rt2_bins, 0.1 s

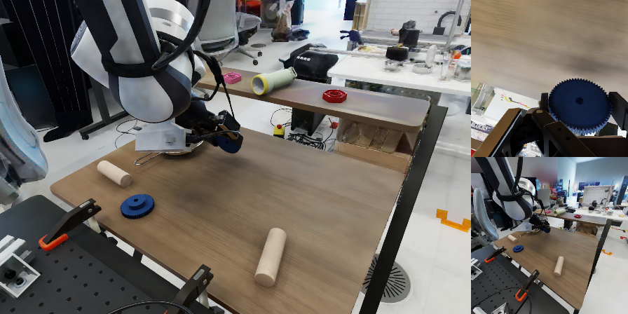R 631 58 61, 62 -23 -75, -5 94 -33, 62. Camera 185 -321 401, 65 53 -55, 61 -79 -4

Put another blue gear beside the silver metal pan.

0 128 131 126 137 119 121 188
